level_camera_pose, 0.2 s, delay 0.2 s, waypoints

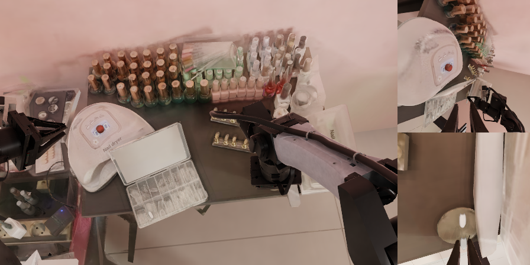R 174 800 276, 21 98 3, 98 -21 -3, 7. L -277 657 334, 64 53 55, 39 -85 36, 12. Camera 823, 0 89 45, 100 0 0
R543700319521598503598479497007 L431664334564553555539415536012

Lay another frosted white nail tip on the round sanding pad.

R543700319521598505598479496003 L431664334564553555539415535012
